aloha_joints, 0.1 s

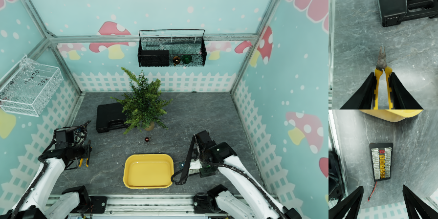R joints 25 52 45 -69 3 -76, 154 -242 117, 22 4 -97, 96 19 22, 77. L joints 11 54 33 -38 3 9, 237 338 92, 51 2 -86, 2 -100 -1, 34. Camera -124 -66 873, 63 0 -78, 0 -100 0
[0.198, 0.944, 0.576, -0.667, 0.060, 0.151, 0.38, 0.442, 0.913, 0.777, -1.203, 0.054, -1.331, 0.85]

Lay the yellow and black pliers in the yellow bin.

[0.080, 0.890, 0.545, -0.729, 0.092, 0.192, 0.00, 0.442, 0.913, 0.777, -1.203, 0.054, -1.331, 0.87]
